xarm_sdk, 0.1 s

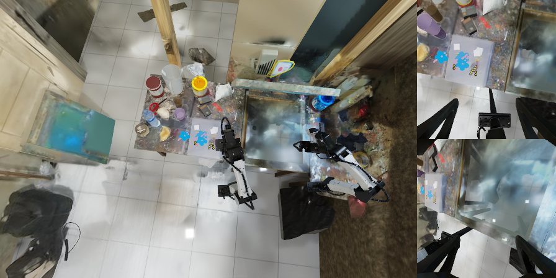R 256 -114 208, 35 40 -85, 4 -91 -41, 94. L 273 362 296, 45 2 -90, 2 -100 -1, 94. Camera -12 481 1425, 26 -1 -96, -4 -100 0
right.set_servo_cartesian([256.4, -113.7, 208.4, -153.9, -19.5, -6.9])
right.set_gripper_position(850)
left.set_servo_cartesian([273.4, 362.1, 295.7, -179.5, -26.5, 1.0])
left.set_gripper_position(850)

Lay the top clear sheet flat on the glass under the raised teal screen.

right.set_servo_cartesian([258.4, -76.7, 200.0, -147.9, -17.4, -9.0])
